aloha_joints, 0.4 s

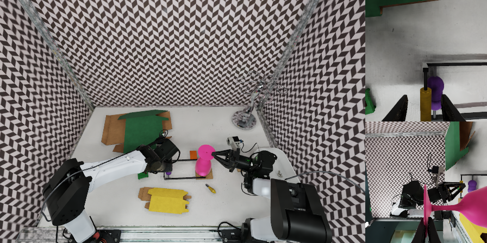R joints -10 86 20 73 -82 96, 278 -183 186, 31 95 1, 0 1 -100, 5. L joints -48 104 70 -39 -12 -48, 291 43 54, 34 -7 -94, 3 -100 9, 43. Camera -42 -53 797, 64 0 -77, 0 -100 -1
[-0.834, 1.814, 1.220, -0.678, -0.214, -0.842, 0.47, -0.178, 1.503, 0.347, 1.279, -1.429, 1.683, 0.05]

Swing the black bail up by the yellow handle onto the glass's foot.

[-0.834, 1.814, 1.220, -0.678, -0.214, -0.842, 0.46, -0.203, 1.471, 0.354, 1.191, -1.446, 1.661, 0.00]
